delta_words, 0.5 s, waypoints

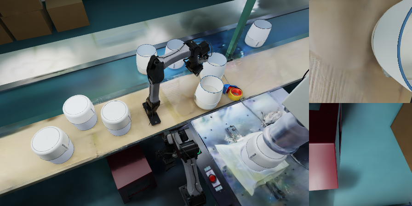R 43 1216 363, -32 87 -37, 58 -13 -81, 92. L 261 874 866, 24 96 15, 59 -1 -81, 50. Camera 1816, -1 82 58, 100 1 0

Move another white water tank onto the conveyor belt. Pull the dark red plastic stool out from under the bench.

R left 15 down 72 away 7 tipnear 6 cw 3 tipleft 6 L right 56 up 6 near 60 tipnear 1 cw 9 tipright 5 close 1
